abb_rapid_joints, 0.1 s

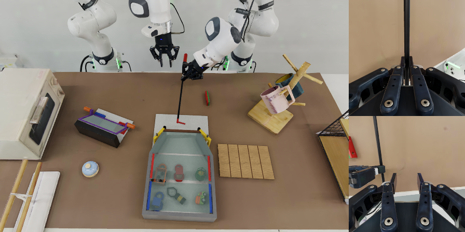R joints 37 -26 22 -149 2 136 67, 233 -33 151, 18 9 -98, -15 -98 -12, 40. L joints -30 -21 -24 -160 -72 144 19, 248 53 72, -9 -58 -81, -11 -80 59, 8. Camera 1060 -9 886, -58 1 -82, 1 100 1
T_ROB_R: MoveAbsJ [36.9,-25.9,22.0,-149.0,2.3,136.0,67.1], vmax, fine, tool0;
T_ROB_R: g_MoveTo 40.3;
T_ROB_L: MoveAbsJ [-29.6,-20.5,-23.9,-159.6,-72.0,144.2,19.0], vmax, fine, tool0;
T_ROB_L: g_MoveTo 8.4;

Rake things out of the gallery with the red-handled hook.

T_ROB_R: MoveAbsJ [37.2,-23.8,26.8,-148.5,1.4,138.5,72.1], vmax, fine, tool0;
T_ROB_R: g_MoveTo 39.7;
T_ROB_L: MoveAbsJ [-29.7,-17.1,-24.1,-158.2,-73.5,145.4,19.4], vmax, fine, tool0;
T_ROB_L: g_MoveTo 0.3;
